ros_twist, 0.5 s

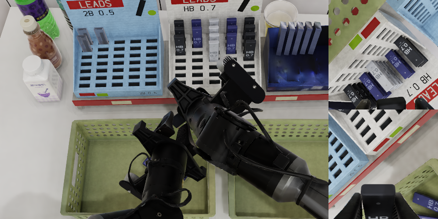R 339 42 209, 59 22 -77, -45 -71 -55, 19. L 316 82 174, 91 -1 -42, 30 72 63, 30. Camera -3 -3 879, 44 14 -89, 10 -99 -10

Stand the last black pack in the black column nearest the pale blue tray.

right_twist: {linear: {x: -0.001, y: 0.001, z: -0.003}, angular: {x: 0.00, y: 0.01, z: 0.00}}
right_gripper: {position: 0.012}
left_twist: {linear: {x: -0.048, y: 0.016, z: 0.023}, angular: {x: -0.04, y: 0.04, z: 0.05}}
left_gripper: {position: 0.030}
